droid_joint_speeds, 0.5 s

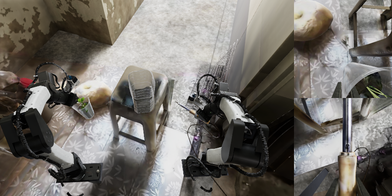R joints -14 80 47 -50 -21 -59, 248 -299 406, 19 32 -93, 74 -67 -8, 24. L joints 17 94 67 -48 24 38, 345 336 447, 35 -32 -88, -43 -89 16, 11. Camera -128 -29 1219, 52 -1 -85, -4 -100 -1

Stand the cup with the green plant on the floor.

[0.11, 0.68, -0.64, 1.46, 0.11, 0.38, 1.00, 0.21, 0.45, -0.33, 0.72, 0.04, 0.12, 1.00]
